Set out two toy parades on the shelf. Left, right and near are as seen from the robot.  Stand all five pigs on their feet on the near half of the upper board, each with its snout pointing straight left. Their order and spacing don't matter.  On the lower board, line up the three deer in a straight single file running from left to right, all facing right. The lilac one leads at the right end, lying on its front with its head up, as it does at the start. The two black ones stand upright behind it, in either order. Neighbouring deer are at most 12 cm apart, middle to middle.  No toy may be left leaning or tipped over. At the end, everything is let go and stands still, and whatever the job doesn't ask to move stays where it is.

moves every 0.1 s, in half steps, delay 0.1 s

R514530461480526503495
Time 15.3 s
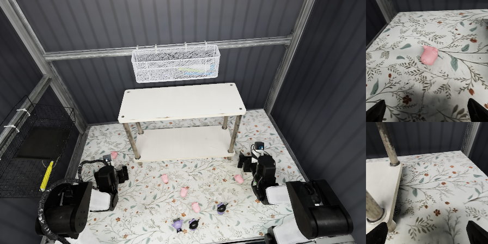C546 R574696376505535594600499495094 L406709371474546585597511524094

R528562421462554506495
R514564387456568508492
R500556370460574506493
R482540379468564506495
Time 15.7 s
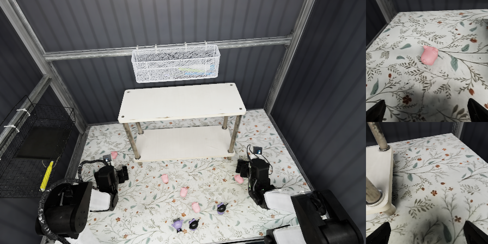C546 R571701367517548586598501480085 L406709371474546585597511524094

R473524397476554505500
R468504426486542501500
R463492446494532500500
R480500457496524496500
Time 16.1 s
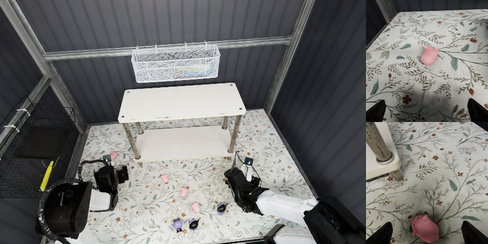C546 R559705353526560576594502466083 L406709371474546585597511524094

R498506464494520492500
R511504475496516492500
R511498486500514492500
R510492494502510492500
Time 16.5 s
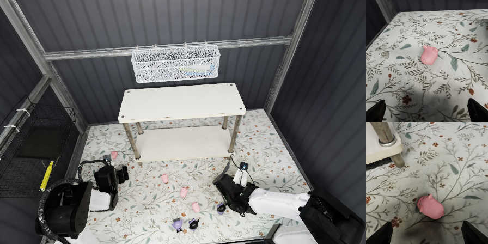C546 R555707348530563572592500462083 L406709371474546585597511524094

R510488500504508492500
R510484502504508492500
R510484504504506492500
R510484502504506492500
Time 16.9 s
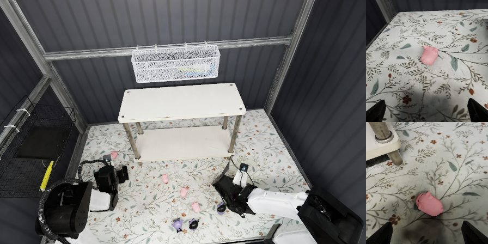C546 R555708347531564571592500460083 L406709371474546585597511524094

R510486502504506492500
R508488502504504494500
R506492502502504496500
R504496500
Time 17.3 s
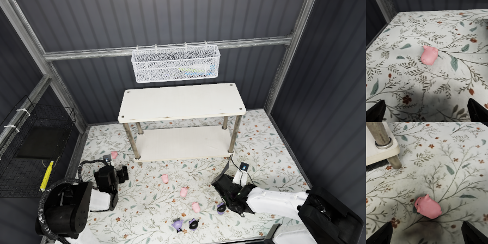C546 R556706347533562571591499458083 L406709371474546585597511524094

hold
hold
hold
hold
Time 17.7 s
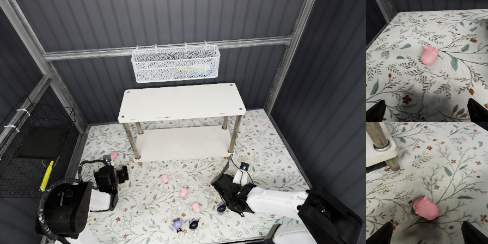C546 R557706347535561571590498457083 L406709371474546585597511524094

hold
R487506523506496504500
R476512545512492511500
R485524553510494508500
R500534550506496506500
R512546533500496504500
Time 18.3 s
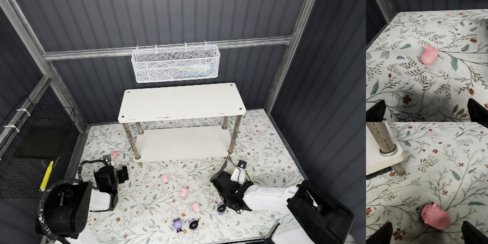C546 R555708353534559573590501457083 L406709371474546585597511524094

R517552521496496502500
R515544513494496502500
R510536508494496502500
R504524504496494502500
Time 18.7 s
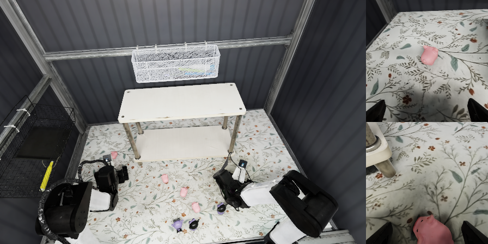C546 R559714356537559571589498455083 L406709371474546585597511524094

R504522500496494502500
R502518496496494502495
R502516496496494504495
R500514494496494504492
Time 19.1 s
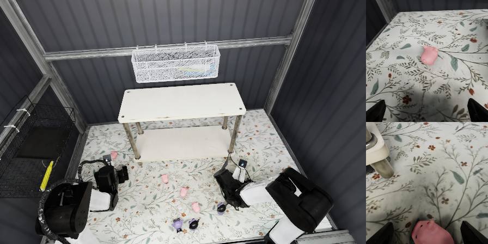C546 R560715357537559572589498455079 L406709371474546585597511524094

R500514494496494504492
R500514494496496504492
R502514494496496504492
R502512494496496502492
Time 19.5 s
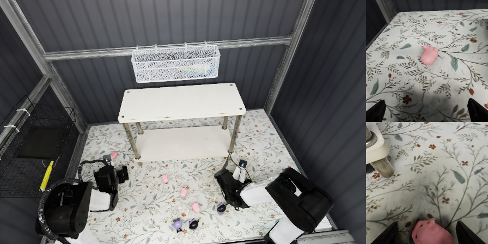C546 R560716357536560572590498456068 L406709371474546585597511524094

R500508496496496502492
R498502500498498500492
R498498502500500500492
R500498502502500500492
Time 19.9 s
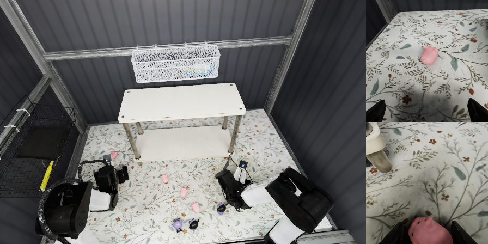C546 R560718356535561571591498458056 L406709371474546585597511524094

R500498502502500500492
R500498502500500500492
R500500500500500500492
R500500498500502500492
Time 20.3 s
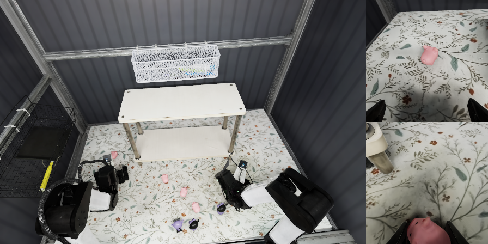C546 R560717357534561571591498458044 L406709371474546585597511524094

R500500498500500500492
R500500500500500500492
R500500498500500500492
R500500498500500500495
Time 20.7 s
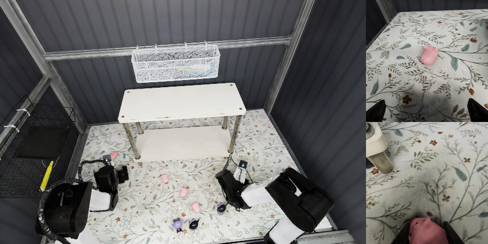C546 R560717357534561571591498458039 L406709371474546585597511524094

R500500500500500500495
R509492488492500494506
R515484479486500489500
R511464485488500491500
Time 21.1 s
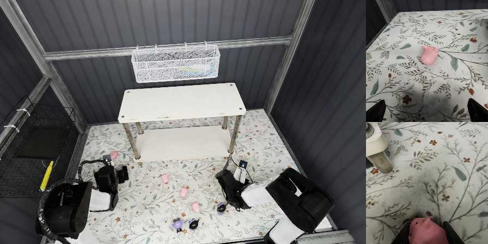C546 R560717356535562571591497458039 L406709371474546585597511524094

R502444498496500498500
R494438510504500502500
R491442512506502504500
R494458510
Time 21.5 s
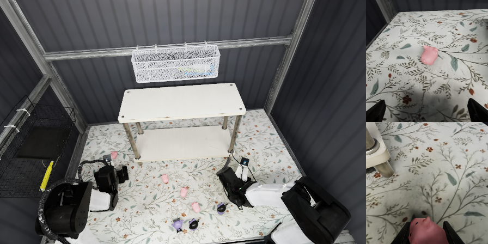C546 R561710355535562570591495458039 L406709371474546585597511524094

R494466510504502502500
R496472508506502502500
R496474508506502504500
R494476510508502504500
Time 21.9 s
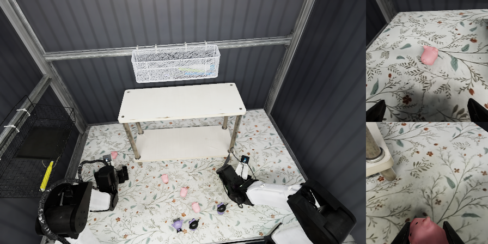C546 R560708355536562569591495458039 L406709371474546585597511524094

R494478510506502504500
R494480510508502504500
R493480512508502504500
R493478512508502504500
R493480512508502504500
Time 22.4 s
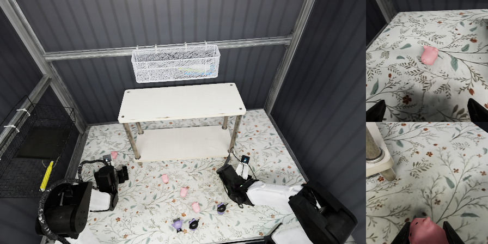C546 R560707355536562570591495458039 L406709371474546585597511524094

R496484508506502502500
R500494502
hold
R504498500
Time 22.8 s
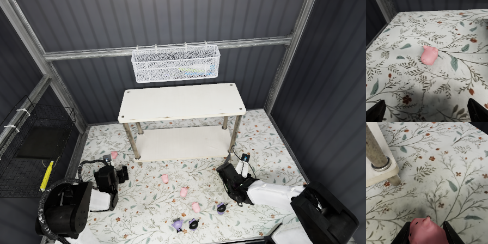C546 R560705357535561571590498457039 L406709371474546585597511524094

hold
hold
hold
hold
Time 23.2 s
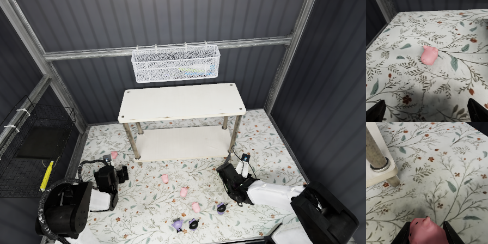C546 R560705357535561571590498457039 L406709371474546585597511524094

hold
R498502490486490495500
R497502480474480491500
R487478479466468490500
R475462479462460492500
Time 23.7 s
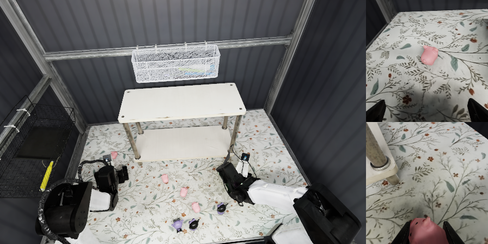C546 R560703356535563570591494460039 L406709371474546585597511524094

R467432488468456498500
R462416492470452501500
R458406498474448503500
R452402500478444505500
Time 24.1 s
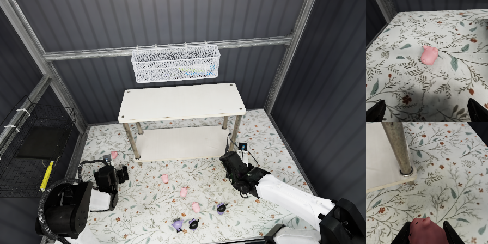C546 R555688358522568570597492477039 L406709371474546585597511524094

R450406500482442507500
R452408498486440507500
R456410496488438507500
R456410494488438507500
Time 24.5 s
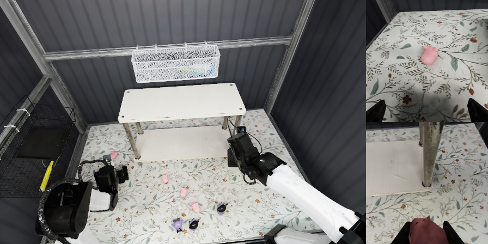C546 R550669361504571571600495499039 L406709371474546585597511524094

R458402494492440510500
R456396496494442510500
R456398502496444510500
R456400506498446508500
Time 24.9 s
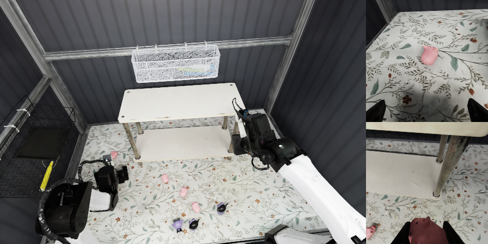C546 R547648363486569571598500520039 L406709371474546585597511524094

R457400516502448508500
R457396524508450508500
R454398548516450509500
R451400564522446507500
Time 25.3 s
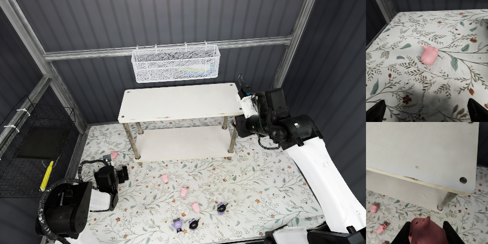C546 R544627368471564571593500537039 L406709371474546585597511524094

R454444578518452505500
R460484584512460501500
R462516580506466500500
R464528572504472502500
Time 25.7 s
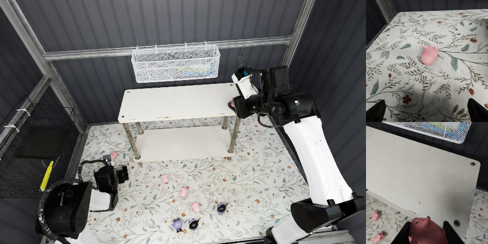C546 R541619381461559570586497550039 L406709371474546585597511524094

R469528559504478504500
R472524545504480504500
R474520539504482504500
R476522537502484504500
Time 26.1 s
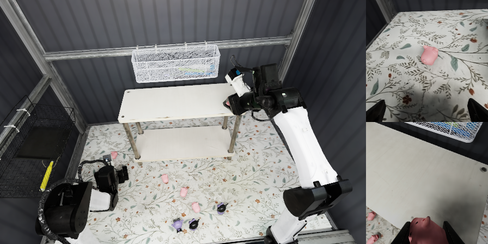C546 R539624388458562567583497555039 L406709371474546585597511524094

R478518531504486506500
R479512525504488506500
R479508521504488506500
R477516519502488506500
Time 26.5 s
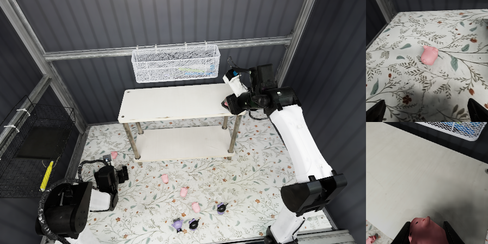C546 R539627391458563566583497556039 L406709371474546585597511524094

R475522519500488506500
R475526521500488506500
R475528519500488506500
R475526517500488506500
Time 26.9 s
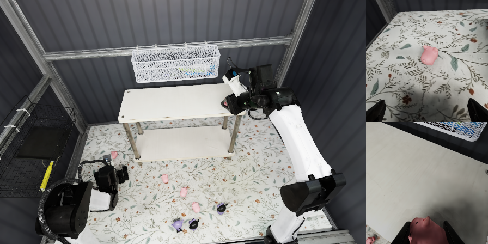C546 R538628392458563566583497556039 L406709371474546585597511524094

R475520515500488506500
R477514513502488506500
R477512513502488506500
R477512513500488506500
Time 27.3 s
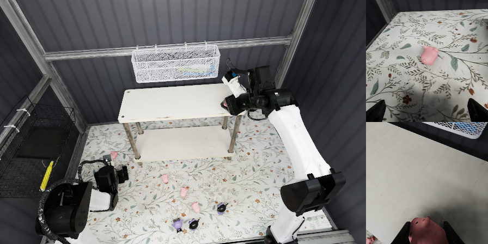C546 R538629392458563565582497556039 L406709371474546585597511524094

R479512511500488506500
R486508507500492504500
R492502502
R496502498
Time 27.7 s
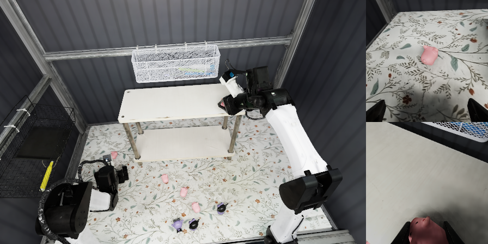C546 R536631394453561564580499560039 L406709371474546585597511524094

hold
hold
hold
hold
R502502498498500500540
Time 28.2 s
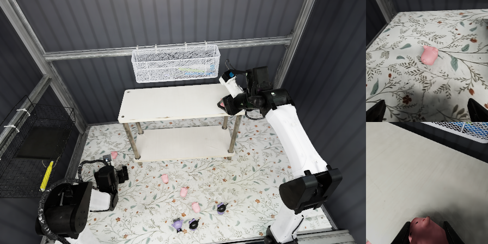C546 R535631394452561563579499561039 L406709371474546585597511524094

R502502498498500500540
R502502498498500500524
hold
hold
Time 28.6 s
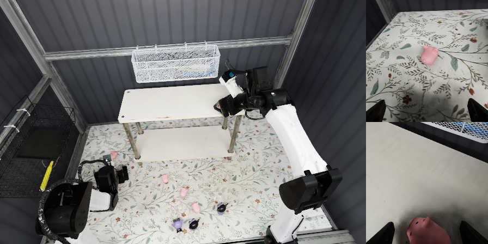C546 R535631394452561563579499561078 L406709371474546585597511524094

hold
hold
R505500488496500500500
R507500476494498498500
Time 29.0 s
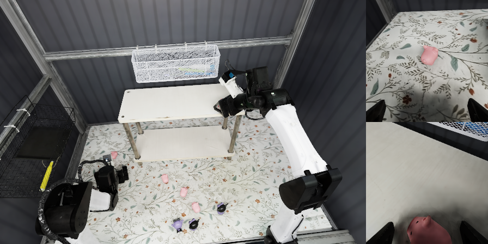C546 R535631394452562562579500561079 L406709371474546585597511524094

R516490463494498498500
R524478453494498500500
R527462433496492500500
R530446419498486500500
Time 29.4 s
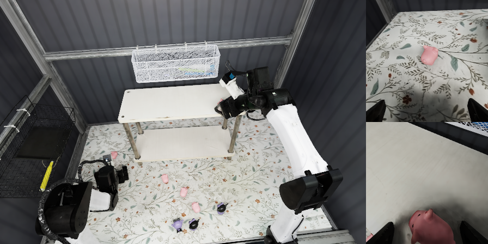C546 R536632392452564560578501563079 L406709371474546585597511524094

R525430399512472499500
R519416387526460499500
R511456364528450499500
R501504352524442497500
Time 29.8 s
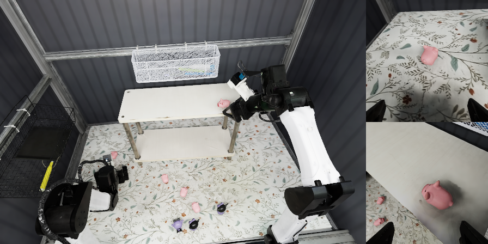C546 R541625380446563556571498571079 L406709371474546585597511524094

R495572362512438497500
R490600385510438496500
R489622403508440496500
R486626411510440498500
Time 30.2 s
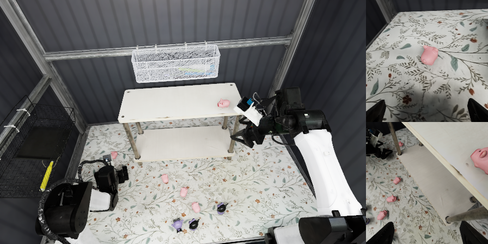C546 R542637360434563541549495587079 L406709371474546585597511524094

R486620417516442499500
R486614421520442501500
R486612425522444501500
R487612431524444501500
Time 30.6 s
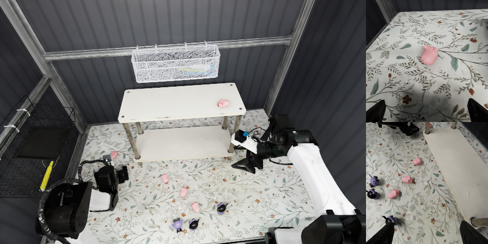C546 R540661347427564521524495597079 L406709371474546585597511524094

R489616433522446503500
R489620433518448503500
R489626427504454506500
R488628419492460506500
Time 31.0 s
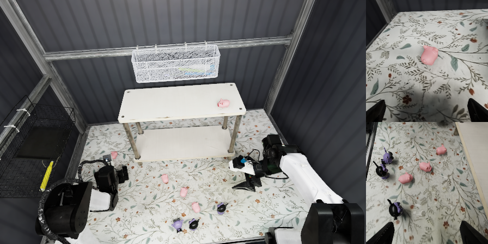C546 R539682337424565506498489599079 L406709371474546585597511524094

R488600423488468507500
R489574431486476507500
R490544449488484505500
R492528454486490505500
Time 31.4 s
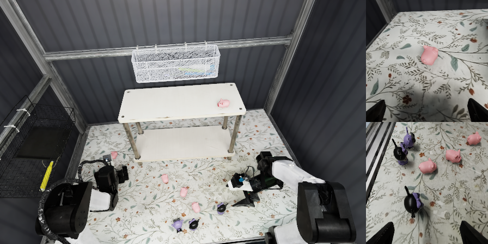C546 R538699327423563490483494598079 L406709371474546585597511524094

R494512464488494505500
R495504470488496503500
R495500474488498503500
R495498476488498503500
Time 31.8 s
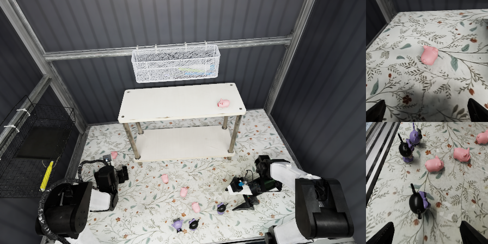C546 R537702325423563488480494598079 L406709371474546585597511524094

R495498474486500503500
R495498474486500503500
R495498476486500503500
R495496480488500503500
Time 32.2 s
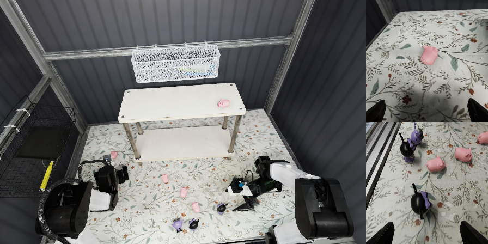C546 R537702324423563487479495598079 L406709371474546585597511524094

R497494488492500502500
R498496492
R498498496
hold
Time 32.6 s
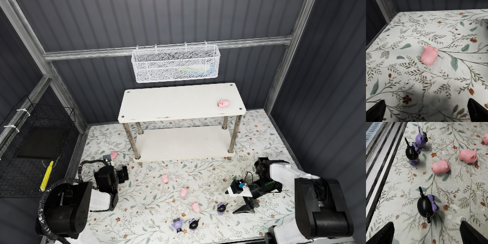C546 R537702322423561484479499598079 L406709371474546585597511524094

hold
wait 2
R489512519506504500500
R476524535510508500500
R466536530510506500500
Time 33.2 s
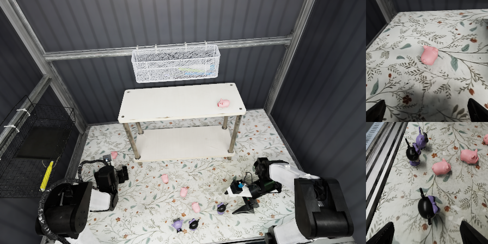C546 R536702322423561484479499598079 L406709371474546585597511524094

R461540524508504500500
R463540512504502502500
R468538504502502502500
R476530503502502502500
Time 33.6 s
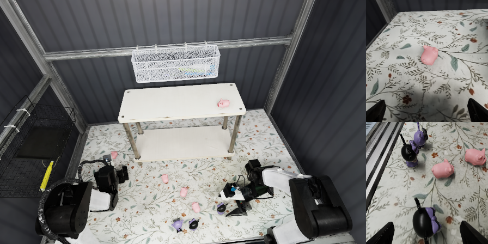C546 R530708321423561483478499597079 L406709371474546585597511524094

R482522503502502500500
R488512509
R492508510
R495506512504502502495
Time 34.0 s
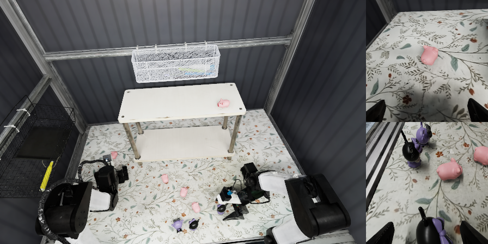C546 R528711319423561481477501597079 L406709371474546585597511524094

R495504512506500502495
R495502514506500502492
R497502512506500500492
R497502512504500500492
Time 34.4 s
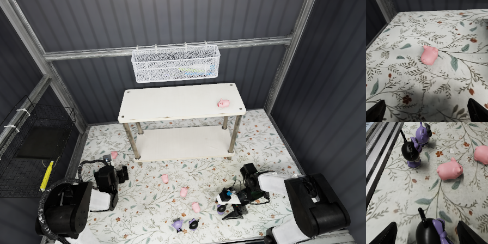C546 R527712319423561482477501597070 L406709371474546585597511524094

R497502512504500500492
R497500512504500500492
R498498510504500500492
R500498510504500500492
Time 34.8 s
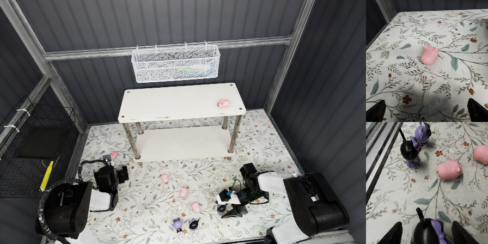C546 R527712320423561482477500597058 L406709371474546585597511524094

R500498508502500500492
R500498506502500500492
R500498506502500500492
R500498504502500500492
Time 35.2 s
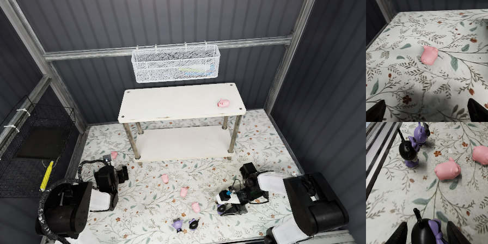C546 R527712320423561482477500597046 L406709371474546585597511524094

R500498502502500500492
R500500502500500500492
R500500500500500500492
R500500500500500500492
